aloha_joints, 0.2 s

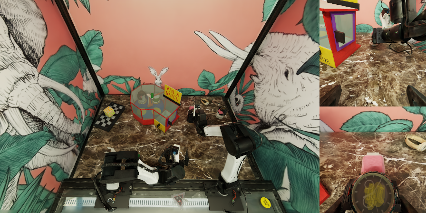R joints 16 109 50 30 13 8, 483 -205 73, 89 0 -46, 0 -100 -1, 68. L joints -85 103 38 44 -64 -27, 180 -60 125, 92 -35 -17, -33 -93 15, 91. Camera -122 58 874, 65 0 -76, 1 -100 1
[-1.484, 1.800, 0.666, 0.769, -1.109, -0.477, 0.99, 0.274, 1.904, 0.876, 0.518, 0.235, 0.135, 0.74]

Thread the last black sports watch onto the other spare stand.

[-1.484, 1.800, 0.666, 0.769, -1.109, -0.477, 1.00, 0.270, 1.921, 0.909, 0.490, 0.231, 0.137, 0.63]
